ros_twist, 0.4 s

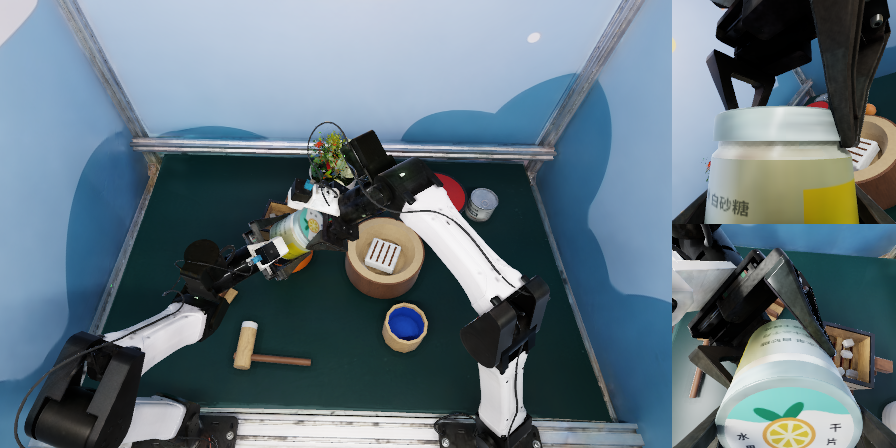R 339 59 272, 2 73 -69, 100 5 8, 82. L 338 97 239, 56 -83 3, -68 -49 -55, 82. Camera -80 7 901, 56 1 -83, 3 -100 1

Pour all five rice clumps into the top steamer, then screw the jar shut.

right_twist: {linear: {x: 0.000, y: 0.000, z: -0.001}, angular: {x: 0.00, y: 0.00, z: 0.00}}
right_gripper: {position: 0.041}
left_twist: {linear: {x: 0.001, y: 0.001, z: -0.001}, angular: {x: 0.00, y: 0.00, z: 0.00}}
left_gripper: {position: 0.041}
